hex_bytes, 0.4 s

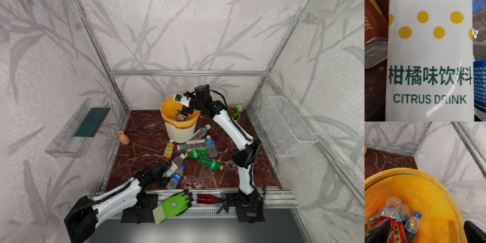R -5 530 579, -70 44 56, 28 -56 78, 87. L -108 868 258, 29 89 36, 77 1 -64, 69. Camera 888, 1 77 64, 100 -1 0

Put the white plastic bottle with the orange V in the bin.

88F7797128447ED80C0E27EC7FA8138057DF7F962A
